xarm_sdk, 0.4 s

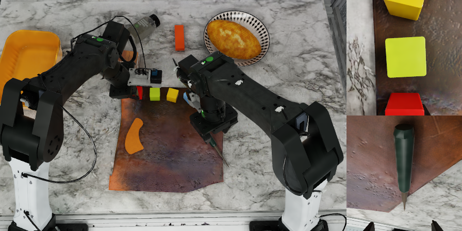R 250 -123 74, -26 -15 -95, 50 -87 0, 53. L 398 92 27, -2 -37 -93, -100 6 0, 29. Camera 4 3 863, 36 -2 -93, -1 -100 2
right.set_servo_cartesian([249.8, -122.6, 74.4, -179.8, 17.6, 30.1])
right.set_gripper_position(486)
left.set_servo_cartesian([397.7, 92.3, 26.5, 180.0, -21.9, -93.7])
left.set_gripper_position(265)

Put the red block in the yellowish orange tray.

right.set_servo_cartesian([261.1, -108.9, 76.8, -185.5, 13.2, 18.4])
right.set_gripper_position(494)
left.set_servo_cartesian([396.5, 100.2, 68.5, 179.2, -21.2, -90.5])
left.set_gripper_position(0)
